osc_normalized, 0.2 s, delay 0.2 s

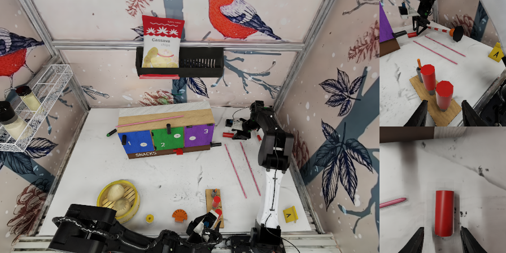R 524 -294 35, 21 47 -86, 98 -10 18, 45. L 69 -129 127, 73 -60 -33, -63 -77 1, 41. Camera -116 -31 883, 63 -2 -77, -1 -100 2

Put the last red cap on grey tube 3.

[0.005, 0.015, -0.028, 0.000, 0.000, 0.000, 0.01, 0.000, 0.000, 0.000, 0.000, 0.000, 0.000, 0.07]
